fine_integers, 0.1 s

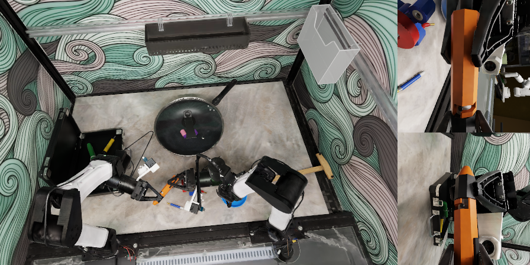R 181 61 139, 1 99 -11, -11 11 99, 21. L 137 114 131, -34 -85 -40, -41 -25 88, 22. Camera -116 -31 968, 52 -2 -86, -9 -100 -3
18052,6075,13901,-1077,22802,20405,2144,13734,11425,13071,18767,-6545,-614,2244

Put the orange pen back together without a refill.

17487,5800,15833,-2882,20734,21161,0,12988,11182,14647,17467,-5875,-970,0
